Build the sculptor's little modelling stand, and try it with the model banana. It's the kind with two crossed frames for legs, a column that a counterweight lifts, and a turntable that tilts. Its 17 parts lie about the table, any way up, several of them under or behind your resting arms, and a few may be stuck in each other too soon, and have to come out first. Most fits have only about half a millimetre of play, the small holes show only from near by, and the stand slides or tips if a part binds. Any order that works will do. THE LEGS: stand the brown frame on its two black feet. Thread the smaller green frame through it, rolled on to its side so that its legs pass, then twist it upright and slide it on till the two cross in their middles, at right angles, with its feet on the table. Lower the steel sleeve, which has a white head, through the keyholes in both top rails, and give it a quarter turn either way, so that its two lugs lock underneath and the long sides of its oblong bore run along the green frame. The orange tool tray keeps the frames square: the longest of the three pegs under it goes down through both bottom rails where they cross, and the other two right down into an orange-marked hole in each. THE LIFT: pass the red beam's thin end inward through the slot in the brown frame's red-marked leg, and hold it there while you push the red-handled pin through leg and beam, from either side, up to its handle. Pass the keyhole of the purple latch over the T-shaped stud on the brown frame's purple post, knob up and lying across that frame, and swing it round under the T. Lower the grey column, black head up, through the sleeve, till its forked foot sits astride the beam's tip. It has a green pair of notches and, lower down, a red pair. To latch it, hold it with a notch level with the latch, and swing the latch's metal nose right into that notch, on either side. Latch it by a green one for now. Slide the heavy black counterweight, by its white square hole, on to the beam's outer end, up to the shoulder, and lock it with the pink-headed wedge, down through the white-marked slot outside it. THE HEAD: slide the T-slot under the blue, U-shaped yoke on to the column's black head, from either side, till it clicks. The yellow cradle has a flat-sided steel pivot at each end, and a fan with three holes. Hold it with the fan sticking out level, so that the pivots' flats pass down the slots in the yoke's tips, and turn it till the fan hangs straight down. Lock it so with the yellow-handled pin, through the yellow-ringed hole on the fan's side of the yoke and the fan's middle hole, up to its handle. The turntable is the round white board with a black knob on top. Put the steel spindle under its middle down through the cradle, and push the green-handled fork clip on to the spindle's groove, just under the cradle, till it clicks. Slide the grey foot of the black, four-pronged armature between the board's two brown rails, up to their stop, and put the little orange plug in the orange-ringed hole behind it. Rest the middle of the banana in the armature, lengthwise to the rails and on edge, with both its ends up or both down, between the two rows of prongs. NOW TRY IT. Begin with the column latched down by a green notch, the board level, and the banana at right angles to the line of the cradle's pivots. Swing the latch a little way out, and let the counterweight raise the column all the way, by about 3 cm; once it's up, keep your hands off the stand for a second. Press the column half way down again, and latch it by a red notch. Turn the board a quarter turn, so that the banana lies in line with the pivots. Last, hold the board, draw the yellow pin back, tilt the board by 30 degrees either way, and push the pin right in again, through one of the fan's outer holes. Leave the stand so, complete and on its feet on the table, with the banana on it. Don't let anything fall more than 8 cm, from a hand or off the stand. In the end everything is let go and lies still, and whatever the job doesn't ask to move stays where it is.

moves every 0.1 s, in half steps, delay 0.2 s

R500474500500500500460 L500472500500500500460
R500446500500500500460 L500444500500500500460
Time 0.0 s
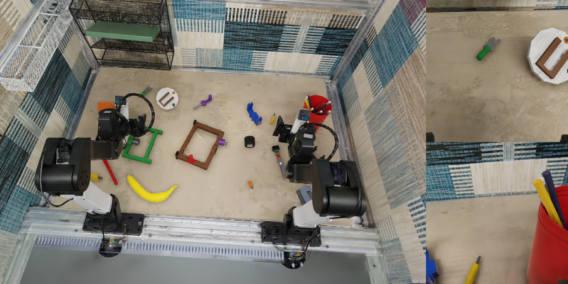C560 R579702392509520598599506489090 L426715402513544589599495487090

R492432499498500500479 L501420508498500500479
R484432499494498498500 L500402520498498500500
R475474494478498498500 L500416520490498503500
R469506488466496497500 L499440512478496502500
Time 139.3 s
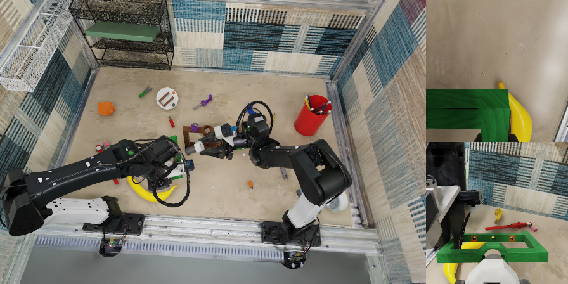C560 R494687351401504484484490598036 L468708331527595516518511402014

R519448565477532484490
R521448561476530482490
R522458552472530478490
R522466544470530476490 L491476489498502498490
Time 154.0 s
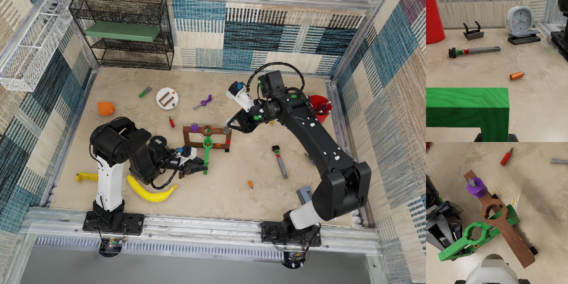C560 R519680371436573523557526578036 L500720349599511493493500400014

L500502504
L500500504
L500502504
L502502504
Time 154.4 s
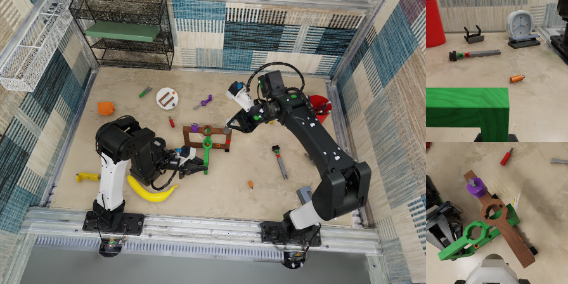C560 R519680371436573523557526578036 L501720349599508494494500400014

L502502504
L502500504
L502500504
L500500504
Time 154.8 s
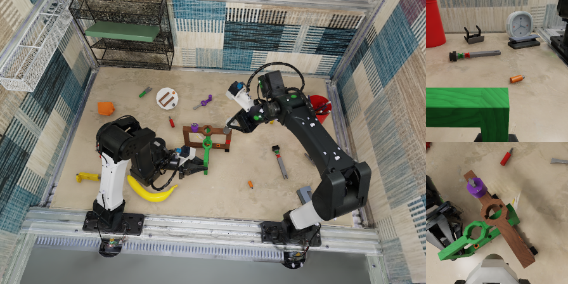C560 R519680371436573523557526578036 L500720349600507494494500400014

hold
hold
hold
L500500502500500502514
hold
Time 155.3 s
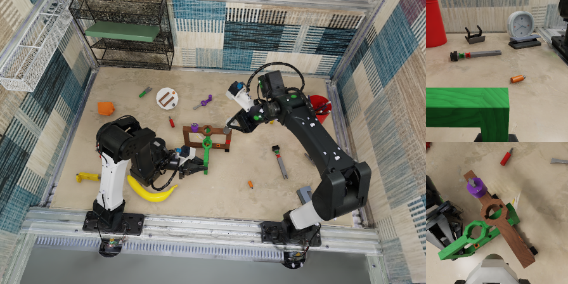C560 R519680371436573523557526578036 L500720349600508494494500400014

hold
L502500498498502500491
L502500498498502500491
L502500498500502500495
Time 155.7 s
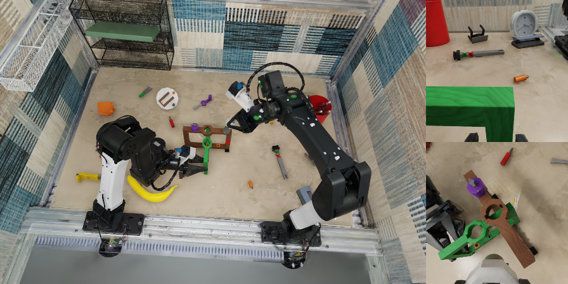C560 R519680371436573523557526578036 L500720350600508496496500400024

hold
hold
hold
hold
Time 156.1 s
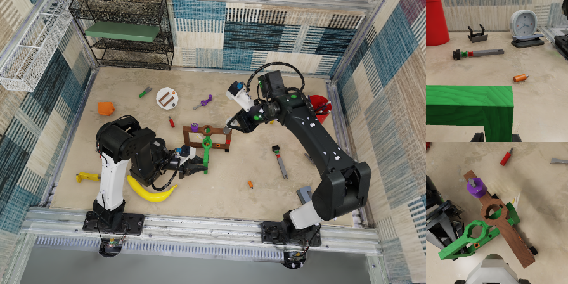C560 R519680371436573523557526578036 L500720350600508496496500400018

hold
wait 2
L500498500500502500482
L500498500500500500482
L500498500500500500487
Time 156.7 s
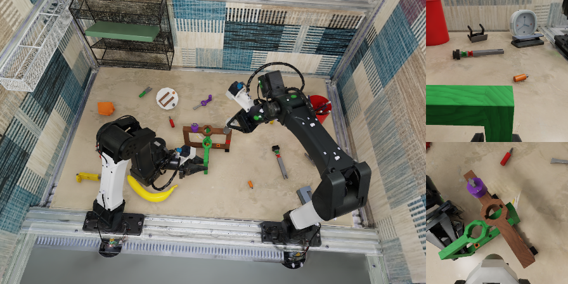C560 R519680371436573523557526578036 L501720350600508496496500400016

L500498498500500500487
L500498500500500500487
hold
hold
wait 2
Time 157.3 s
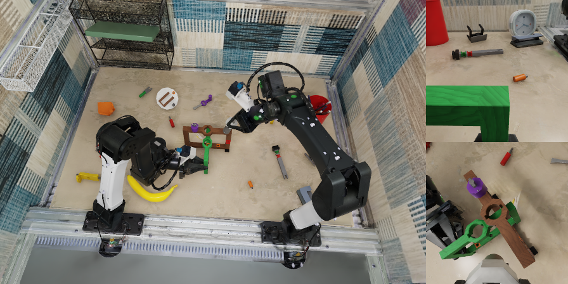C560 R519680371436573523557526578036 L501720350600508495495500400014

L500500504
L501502510
L500502520
L500502528
L499502534
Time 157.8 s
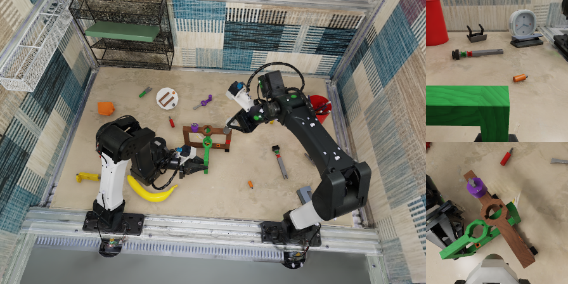C560 R519680371436573523557526578036 L501720350600508495495500400014

L499504534
L498504522
L498504520
L498504520
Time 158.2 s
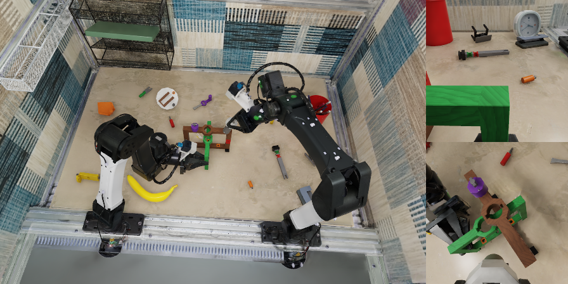C560 R519680371436573523557526578036 L501720355600508495495499400014

L498504524
L498504526
L498506524
L498506522
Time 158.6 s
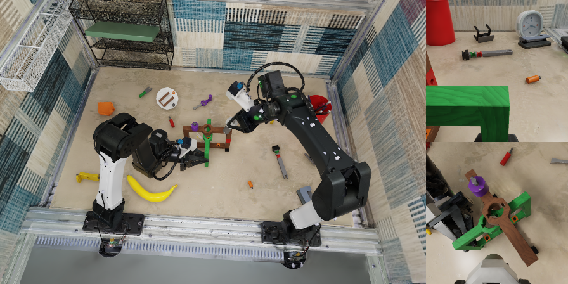C560 R519680371436573523557526578036 L501720357600508495495498400014

L498506520
L497508514
L497508510
L497508508
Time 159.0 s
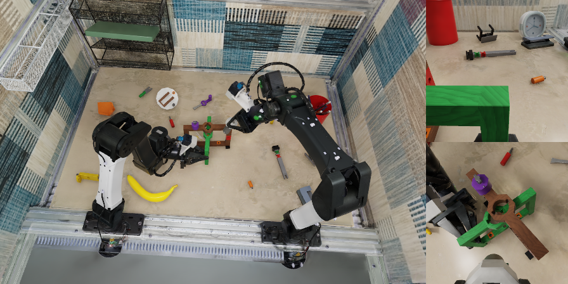C560 R519680371436573523557526578036 L501720360600508495495498400014

L497508508
L497506508
L499506508
L498506506
L498504506
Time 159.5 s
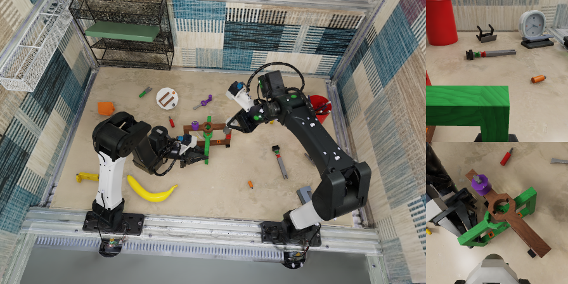C560 R519680371436573523557526578036 L501720360599508494494498400014

L498502504
hold
hold
hold
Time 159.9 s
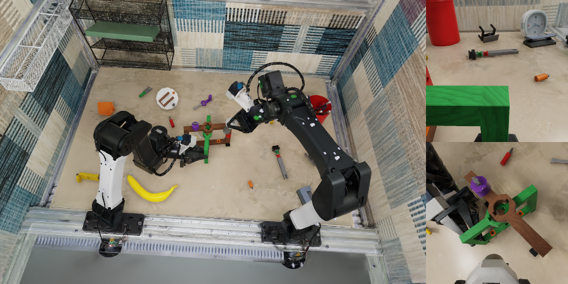C560 R519680371436573523557526578036 L501720361600508495495500400014

hold
L504502498498496500490
L506500496
L506502496498494500490
L506502496498492500490
L506500496498492500490
